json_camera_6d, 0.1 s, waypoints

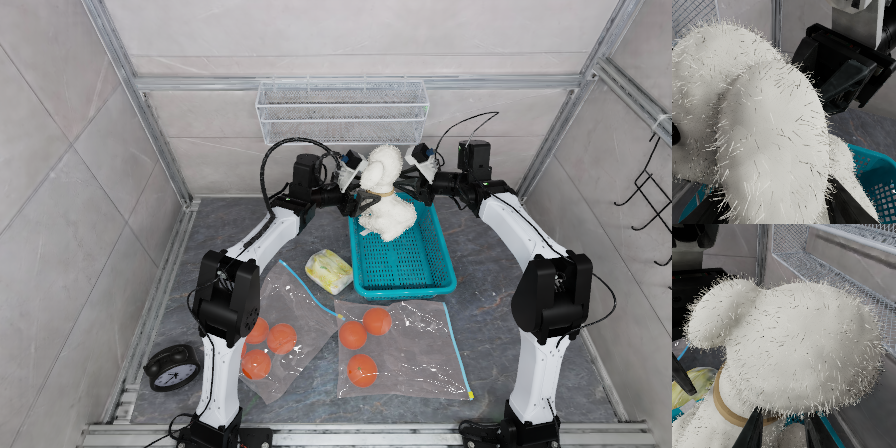R 162 -111 887, -84 -14 53, 41 -80 44, 31. L 84 -84 883, 90 -13 41, 38 68 -63, 66. Camera 889, 0 -64 -77
{"right": {"position": [0.162, -0.111, 0.887], "rotation": [-0.363, -0.586, -0.724, 0.414, -0.798, 0.438], "gripper": 0.031}, "left": {"position": [0.084, -0.084, 0.883], "rotation": [0.198, -0.724, -0.661, 0.384, 0.678, -0.627], "gripper": 0.066}}

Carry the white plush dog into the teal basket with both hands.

{"right": {"position": [0.177, -0.115, 0.864], "rotation": [-0.361, -0.560, -0.745, 0.397, -0.816, 0.421], "gripper": 0.030}, "left": {"position": [0.106, -0.091, 0.877], "rotation": [0.188, -0.712, -0.676, 0.387, 0.687, -0.616], "gripper": 0.065}}
